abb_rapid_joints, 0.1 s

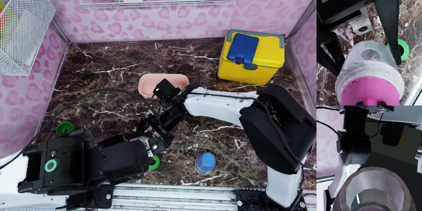R joints 47 116 75 -34 -79 95, 141 90 149, -69 70 -18, -69 -71 -15, 66. L joints -77 63 63 -72 -21 -2, 109 110 202, 40 -18 -90, -88 -36 -32, 15. Camera -4 -8 699, 46 9 -88, 4 -100 -8
T_ROB_R: MoveAbsJ [47.1,115.9,74.5,-34.1,-79.4,95.2], vmax, fine, tool0;
T_ROB_R: g_MoveTo 65.5;
T_ROB_L: MoveAbsJ [-76.6,63.2,62.8,-72.4,-21.0,-2.4], vmax, fine, tool0;
T_ROB_L: g_MoveTo 15.3;

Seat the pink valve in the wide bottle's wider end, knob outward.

T_ROB_R: MoveAbsJ [47.2,115.8,74.5,-34.2,-79.6,95.0], vmax, fine, tool0;
T_ROB_R: g_MoveTo 24.3;
T_ROB_L: MoveAbsJ [-76.9,63.2,63.1,-72.9,-21.1,-2.7], vmax, fine, tool0;
T_ROB_L: g_MoveTo 26.3;
